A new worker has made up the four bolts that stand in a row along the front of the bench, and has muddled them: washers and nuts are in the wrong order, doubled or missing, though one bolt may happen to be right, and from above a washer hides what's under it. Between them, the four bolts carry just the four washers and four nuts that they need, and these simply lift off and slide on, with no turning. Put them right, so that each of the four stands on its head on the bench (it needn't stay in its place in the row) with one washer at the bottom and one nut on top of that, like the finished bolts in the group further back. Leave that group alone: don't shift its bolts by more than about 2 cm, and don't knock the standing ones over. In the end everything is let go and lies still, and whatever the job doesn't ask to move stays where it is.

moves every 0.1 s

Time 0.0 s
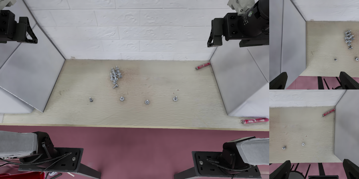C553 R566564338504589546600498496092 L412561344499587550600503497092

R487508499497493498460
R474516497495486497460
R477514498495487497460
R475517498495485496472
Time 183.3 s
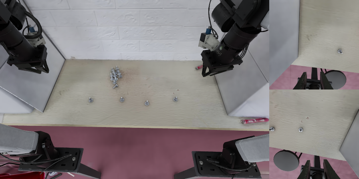C553 R563593334497599514598500518024 L414592341498599515599500511025

R501497502
R501497501
R501497501
R501497501
R501497501
R501497501
R501497502
R501497502
R500497502
R500497502
R500497502
R500497502
R500497502
R500497502
R500497502
R500498501
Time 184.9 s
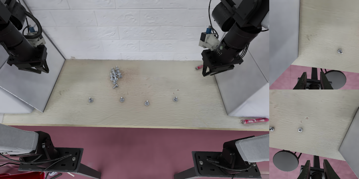C553 R564592335498599514598499519024 L414592341498599515599500511025

hold
hold
hold
hold
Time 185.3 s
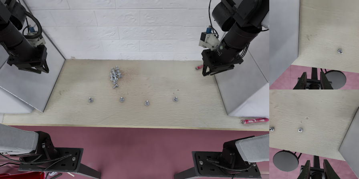C553 R564592335498599514598499519024 L414592341498599515599500511025

done
